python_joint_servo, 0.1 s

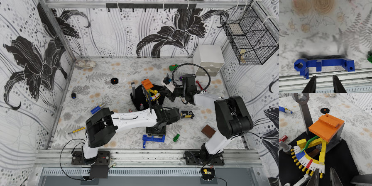R joints 15 99 48 8 -41 -31, 369 -95 107, 38 78 -50, 90 -44 1, 21. L joints -71 111 85 -64 5 -64, 114 -40 78, -4 -2 -100, -10 -99 2, 26. Camera -125 39 903, 52 1 -86, 0 -100 -1
right.servo_j([0.258, 1.723, 0.845, 0.144, -0.717, -0.537])
right.gripper.move(0.021)
left.servo_j([-1.231, 1.938, 1.490, -1.111, 0.081, -1.120])
left.gripper.move(0.026)

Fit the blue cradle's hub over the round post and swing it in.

left.servo_j([-1.237, 1.942, 1.472, -1.122, 0.055, -1.134])
